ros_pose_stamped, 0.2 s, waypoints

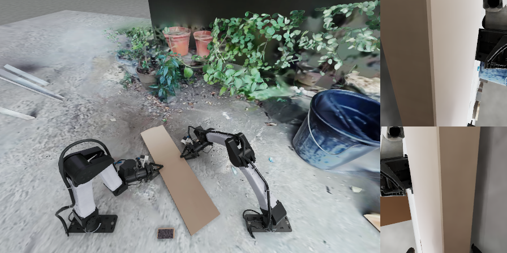R 338 -2 27, -47 82 -34, 16 -30 -94, 42. L 261 128 27, 44 -82 -36, 19 -30 93, 41. Camera -125 -29 823, 67 -1 -74, 0 -100 2
right_pose: {position: {x: 0.3381, y: -0.0022, z: 0.0269}, orientation: {x: -0.792, y: -0.206, z: 0.152, w: 0.555}}
right_gripper: {position: 0.0418}
left_pose: {position: {x: 0.2611, y: 0.1280, z: 0.0269}, orientation: {x: 0.796, y: 0.211, z: 0.133, w: 0.552}}
left_gripper: {position: 0.0411}

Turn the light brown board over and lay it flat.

right_pose: {position: {x: 0.3390, y: -0.0061, z: 0.0306}, orientation: {x: -0.794, y: -0.197, z: 0.150, w: 0.555}}
right_gripper: {position: 0.0548}
left_pose: {position: {x: 0.2599, y: 0.1306, z: 0.0319}, orientation: {x: 0.799, y: 0.214, z: 0.130, w: 0.547}}
left_gripper: {position: 0.0554}
